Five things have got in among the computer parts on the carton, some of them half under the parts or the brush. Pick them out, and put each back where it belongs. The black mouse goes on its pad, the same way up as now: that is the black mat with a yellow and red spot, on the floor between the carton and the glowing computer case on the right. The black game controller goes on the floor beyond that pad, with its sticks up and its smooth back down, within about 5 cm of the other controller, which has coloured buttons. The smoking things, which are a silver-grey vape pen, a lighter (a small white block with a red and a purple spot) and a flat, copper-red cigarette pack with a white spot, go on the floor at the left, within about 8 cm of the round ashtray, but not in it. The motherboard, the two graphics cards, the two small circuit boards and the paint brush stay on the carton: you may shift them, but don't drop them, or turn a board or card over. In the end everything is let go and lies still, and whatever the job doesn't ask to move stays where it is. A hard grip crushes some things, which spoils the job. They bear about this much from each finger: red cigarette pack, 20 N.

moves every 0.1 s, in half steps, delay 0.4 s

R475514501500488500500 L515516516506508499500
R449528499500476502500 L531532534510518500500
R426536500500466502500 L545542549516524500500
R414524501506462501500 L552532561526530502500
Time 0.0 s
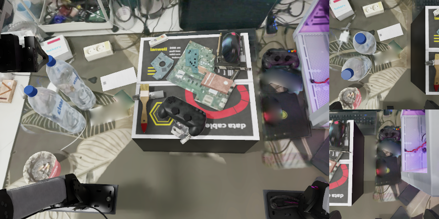C568 R589598318500586551600501497092 L411603323503589545600497498092

R411512503510460502500 L553520567533530501500
R412512501510460502500 L554514569535532500500
R412514499507462504500 L556512572535534498500
R412516499505462503500 L556512572533534497500
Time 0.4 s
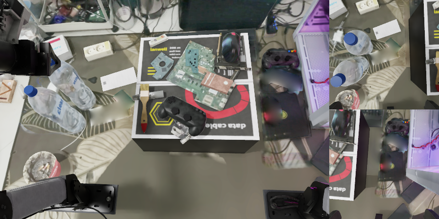C568 R583605317495589545600502507092 L415613326506591542600497492092

R413516497504462501500 L558514572531536497493
R411516497504464501500 L561518575530536496493
R413520495500464500500 L563526577523538497487
R417526496497468497500 L563532577519538496491
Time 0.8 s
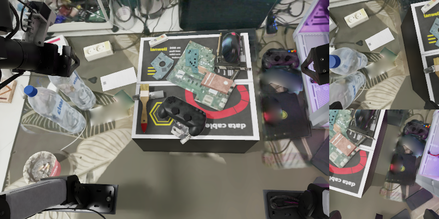C568 R570610317486590542596503526092 L422620334512587548597499478092

R418532498493470494500 L563530575517540496487
R418538498492472490500 L562530571517540496491
R422540499490474488500 L565530568515540497487
R425538498491476486500 L567530566513542497491
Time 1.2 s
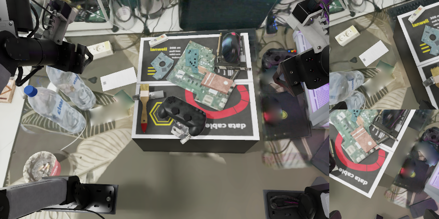C568 R556613315478590538589503545092 L430626343520583553593501463079

R427536498489478485500 L567528568511542496487
R426532500489480483500 L566518572511542496491
R426524502491480484500 L568510574513542495488
R427522498490480481500 L568510572511544494492
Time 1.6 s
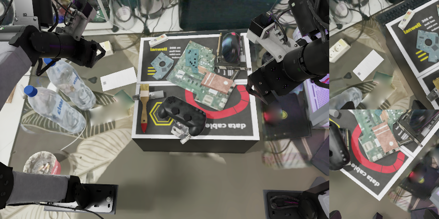C568 R542620314476593527579503561092 L437635352529582550586501448063

R430526493486482479500 L569516567507544495500
R435532488483482474500 L570522563505546497500
R441536481480482471500 L570528554500546498500
R446540476478482469500 L568534544495546497500
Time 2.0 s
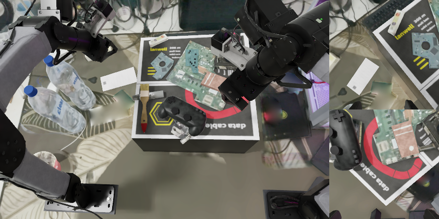C568 R528627313480597517570502572092 L445643361537582543575500434047

R475524476483488476500 L551522521493534496500
R483524476486492479500 L544524512491528496500
R489520475488494479500 L543522508491524496500
R478520479488492481500 L546522516493522494500
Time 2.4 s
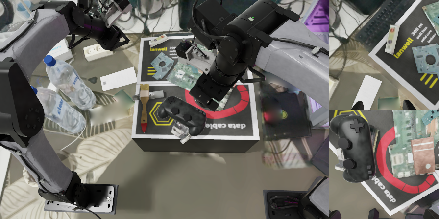C568 R514633314487599509560501580092 L453648373544582537562502421045

R486520479489494483500 L540522505493518494500
R497520479491498484500 L535524498491514496500
R502516480493502486500 L531516499493510494500
R500516482494502489500 L532512505495508495500
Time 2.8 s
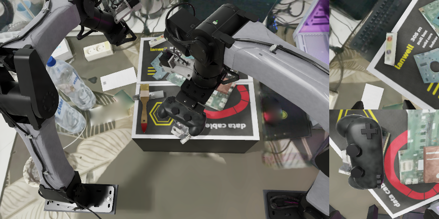C568 R507638313493600504555501583092 L458652379547583531552502415045

R500520484494502489500 L530516503495506495500
R499518485496502491500 L530516505495506495500
R499520487496502491500 L528516504495506495500
R496524489496500491500 L527512508497504493500
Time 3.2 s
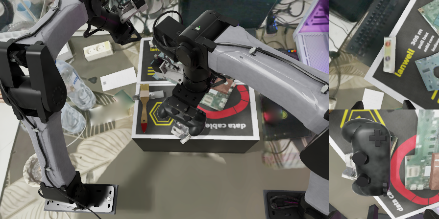C568 R504641312496600501554501584092 L461655380548583527549501413045

R496528489496500491500 L525512508497504493500
R498524489496500491500 L523508505497504493500
R502518490498502491500 L521504507497504493500
R504514491498502491500 L520500504499502494500
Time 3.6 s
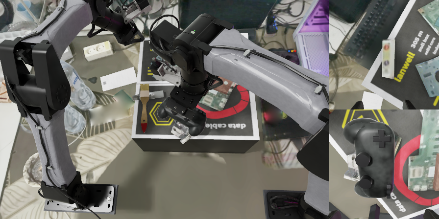C568 R503642311497600501554501584092 L463658381548584526548500412045

R506514491498500491500 L520498504499502494500
R507514489496500491500 L518500502497502493500
R507514489496500491500 L518500502497502493500
R506514491495500493500 L516500502497502493500
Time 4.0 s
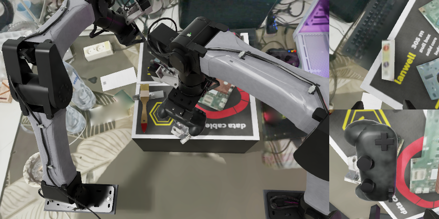C568 R502644311497600500554501584092 L464659382548584525547499412045

R506510493497500495500 L513500499
R507504495 L509500498
R505500497
R505498497
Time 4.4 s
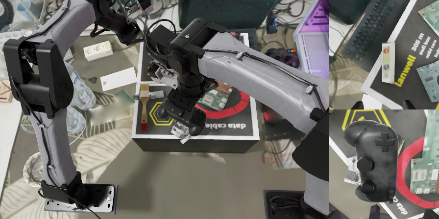C568 R502645311498600500554501584092 L465659382549583525547499412045

R505498497
R505498497
R505498497
R503498497
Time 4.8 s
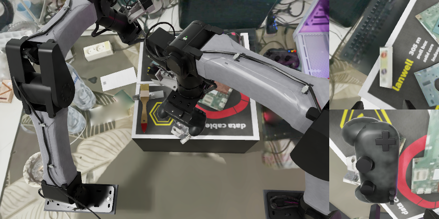C568 R502646310500600500554500584092 L466659382551582525546498411045

R503498497
R502498498
R502498498
R502498498
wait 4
R478518505507498508500 L516516518506500501500
R459536509513494513500 L534530532508498500500
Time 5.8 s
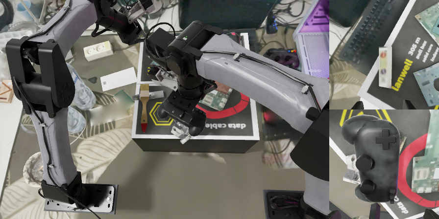C568 R502646310500600499554501584092 L466659382551582524546497411045

R459554509512494513500 L548552535508500500500
R462552514513496515500 L553562536508500500500
R472550516512500513500 L540552533508500502500
R480550514508500510500 L526536532510498502500
R482540515508500510500 L514520530510496502500
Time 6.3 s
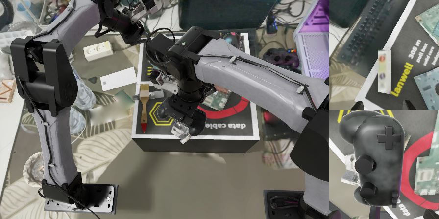C568 R502650308502600498553501585092 L469662383552582523546496411045

R483532513507500508500 L508514528510496502500
R485530511505500507500 L505508526509498504500
R488528510505500505500 L500508518507498504500
R490524508503500503500 L497508514507498506493
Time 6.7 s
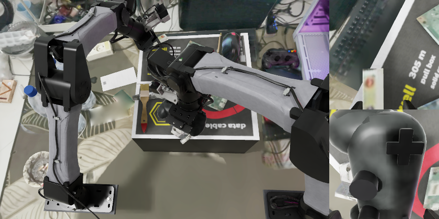C568 R502659307502600498552501585092 L477673383553583519543493410045

R492518507 L495508513507498506493
R490512510503500503493 L493506513507498506486
R488512510503500503493 L493506513505498503486
R487508512503500505486 L493506513505498503486
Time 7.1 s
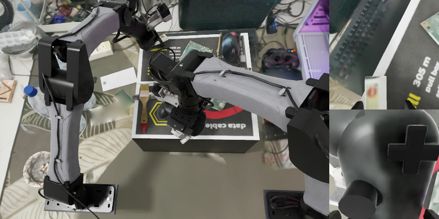C568 R503663306502600498552501585092 L478673385553582520543494410044

R487508512503500505486 L495504511505498503486
R487506512505500505486 L492494507505498503489
R487506512505500505486 L491482504503498503490
R487494512503500505486 L486462499502498502493
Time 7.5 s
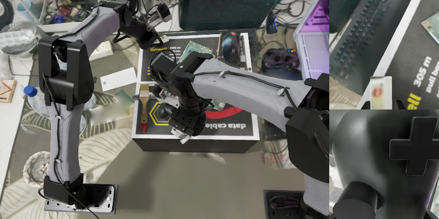C568 R503663306503600497552501585084 L478673385553582521543495410025

R487482512503500505493 L481442494502500502493
R487462512503500505493 L474414490
R485440511503500505493 L472386486
R488432510505500505490 L476392487
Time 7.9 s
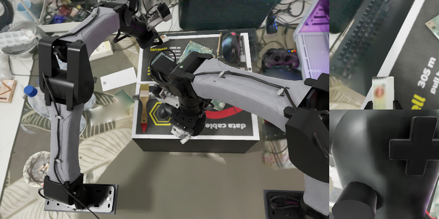C568 R503664306503600497552501585073 L478673386552582522544497410022

R492436507 L478404489
R498448502 L479420491507500497490
R498450500 L483430494507500497490
R495450503 L485434495507500497490
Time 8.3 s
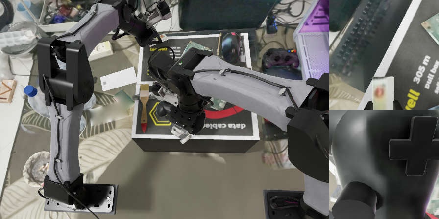C568 R502660307502600498552501585073 L477670385551584520544495410022

R495452503 L486438497507500497490
R493452505503500505490 L494450499507502497490
R493450505505500505490 L500472498
R493454505505500505490 L504494499
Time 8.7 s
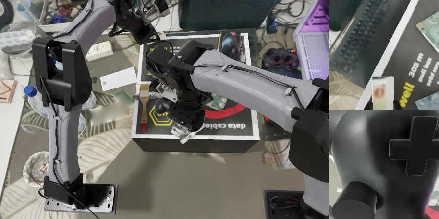C568 R502656307503600497552501585073 L476666384550584520544495410022

R495466503503500505490 L504506499
R495470503 L504506499
R493472505505500505490 L504506501
R490472506505500507490 L504506501
